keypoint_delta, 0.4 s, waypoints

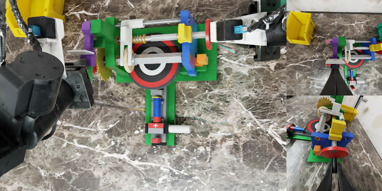R -42 613 160, -86 50 13, 1 -23 97, 13. L -283 507 95, 2 81 58, 100 -1 -3, 0. Camera 692, -31 95 8, 95 32 0

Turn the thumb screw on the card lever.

R502480516498493516498497491 L501506503498502496498502496
